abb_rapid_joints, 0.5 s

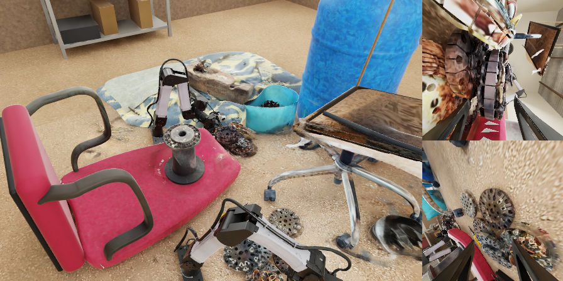R joints -37 119 90 -72 -39 -12, 349 -550 99, 29 58 -76, -36 -67 -65, 58. L joints 1 106 21 65 61 -73, 324 282 91, 48 -86 -17, 9 -14 99, 69. Camera -88 -1002 1112, 21 75 -63, 96 -27 0
T_ROB_R: MoveAbsJ [-37.2,118.6,90.3,-71.6,-39.3,-12.4], vmax, fine, tool0;
T_ROB_R: g_MoveTo 57.9;
T_ROB_L: MoveAbsJ [1.4,106.0,21.0,64.8,61.3,-73.2], vmax, fine, tool0;
T_ROB_L: g_MoveTo 69.1;

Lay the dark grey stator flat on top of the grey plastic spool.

T_ROB_R: MoveAbsJ [-38.5,117.6,96.4,-78.8,-38.3,-14.5], vmax, fine, tool0;
T_ROB_R: g_MoveTo 57.3;
T_ROB_L: MoveAbsJ [1.5,105.6,21.3,64.9,59.9,-73.7], vmax, fine, tool0;
T_ROB_L: g_MoveTo 69.7;
